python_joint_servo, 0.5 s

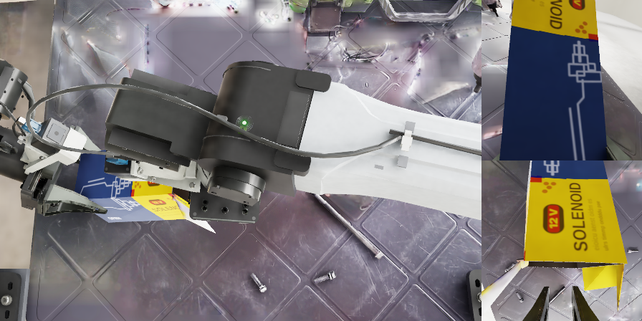R joints 74 118 111 -74 4 -13, 129 25 147, 10 13 -99, 99 -7 9, 24. L joints -18 97 28 -20 73 76, 138 175 56, -30 -91 -30, -95 23 23, 56. Camera 1 -3 710, 25 1 -97, -1 -100 -1
right.servo_j([1.296, 2.067, 1.934, -1.283, 0.066, -0.218])
right.gripper.move(0.024)
left.servo_j([-0.315, 1.700, 0.491, -0.349, 1.271, 1.318])
left.gripper.move(0.056)

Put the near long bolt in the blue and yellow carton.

right.servo_j([1.345, 1.504, 1.274, -0.940, 0.156, 0.069])
right.gripper.move(0.030)
left.gripper.move(0.052)
